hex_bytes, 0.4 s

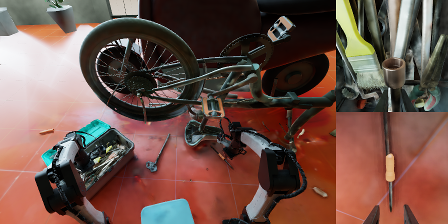R 342 825 422, -2 100 3, 87 1 50, 31. L -441 806 348, -2 100 -1, 72 1 -70, 16. Camera 887, -1 72 69, 100 2 0

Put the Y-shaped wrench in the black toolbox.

80D8087FA8018177FEAF07FC8007F37F9804803A95
